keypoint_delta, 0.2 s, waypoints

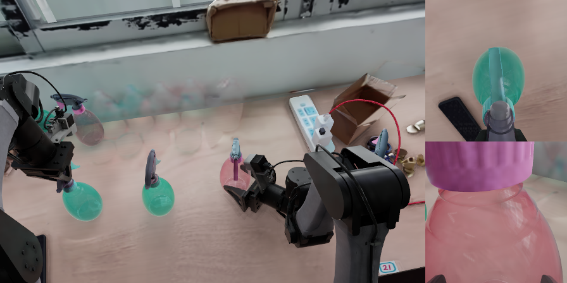R 39 671 391, -79 20 58, 60 6 80, 76. L -354 544 331, 0 100 2, 100 0 -7, 21. Camera 713, -3 79 61, 100 4 0

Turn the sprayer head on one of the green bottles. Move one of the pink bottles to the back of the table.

R498480534539497580564492526 L499500501486498527514500474
